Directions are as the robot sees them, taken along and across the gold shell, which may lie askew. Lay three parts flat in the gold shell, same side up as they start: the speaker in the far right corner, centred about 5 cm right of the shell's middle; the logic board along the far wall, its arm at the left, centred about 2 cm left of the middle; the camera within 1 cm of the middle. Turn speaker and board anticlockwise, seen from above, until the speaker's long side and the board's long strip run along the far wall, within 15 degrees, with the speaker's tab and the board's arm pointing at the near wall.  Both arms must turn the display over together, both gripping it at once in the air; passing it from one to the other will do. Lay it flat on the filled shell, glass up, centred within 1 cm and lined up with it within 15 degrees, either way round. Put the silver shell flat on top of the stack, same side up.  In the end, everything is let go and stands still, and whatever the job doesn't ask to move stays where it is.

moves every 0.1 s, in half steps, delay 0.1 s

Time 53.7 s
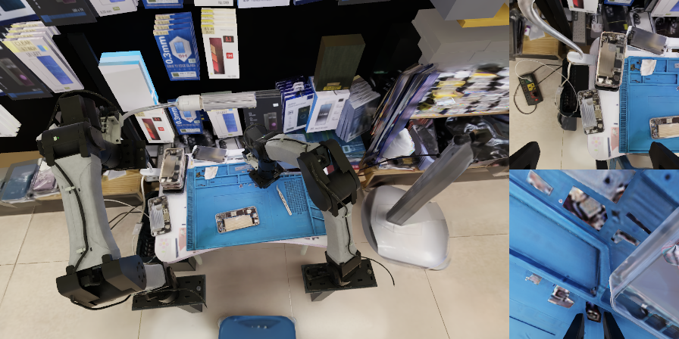C560 R505730368497600503577500564018 L415658349498590544599497511092

R499496504
R499496504
R499496504
R499496504
R499496504
R501498504
R501498504
hold
hold
R501498504502502500490
R501498504502502500490
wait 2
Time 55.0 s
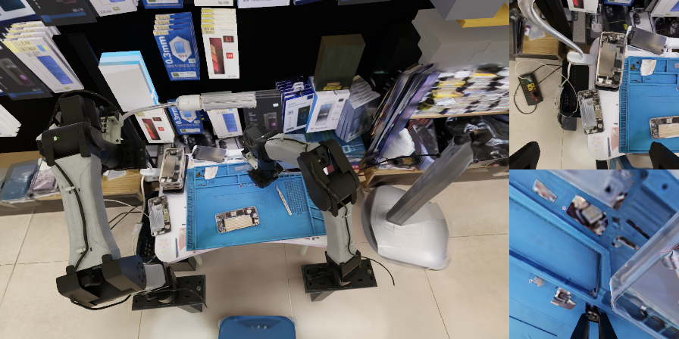C560 R504730369496600504577500564009 L415658349498590544599497511092

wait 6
R507500493
R512498486
R515498481
R520498474
R519482470500498500500
R519468468498496498500
R508448464498490498500
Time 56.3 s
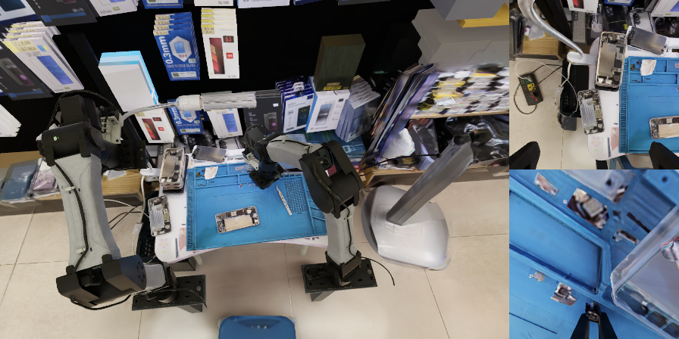C560 R505729368495600506577500564009 L415658349498590544599497511092

R502434455495482497500
R489448437493468495500
R477464427493456493500
R470482420493448493500
R472494418493446493500
